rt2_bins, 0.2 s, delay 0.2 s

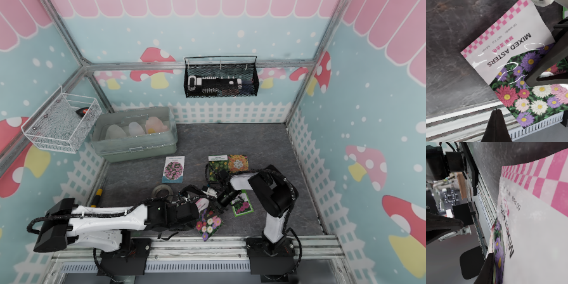R 114 -37 56, -56 71 -43, 21 -38 -90, 8. L 84 34 91, 20 -31 -93, -2 -95 31, 0. Camera -119 -58 889, 62 -1 -78, -1 -100 0

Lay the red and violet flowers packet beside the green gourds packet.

0 151 132 132 126 128 111 255 131 117 122 114 129 134 220
